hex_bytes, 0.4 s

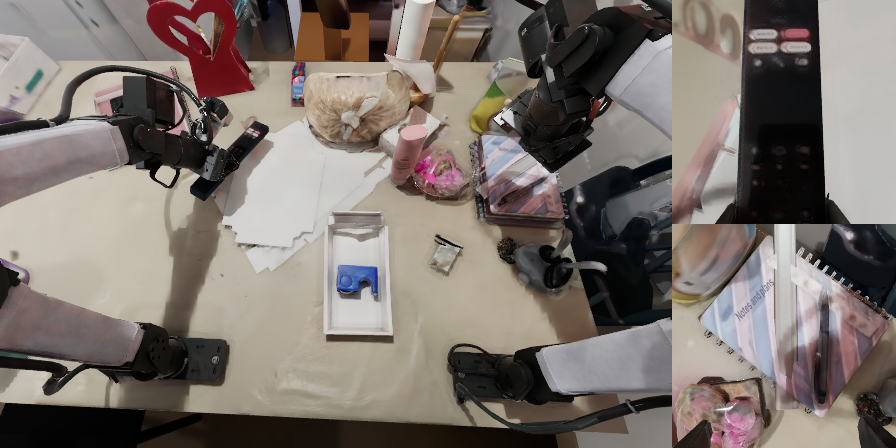R 330 399 306, 41 88 25, 54 -1 -84, 80. L -258 514 359, 29 86 43, 86 -4 -51, 45. Camera 580, -2 93 37, 100 2 0

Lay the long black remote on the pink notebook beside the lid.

80080080080080080020E81835C755ABC80C419A15
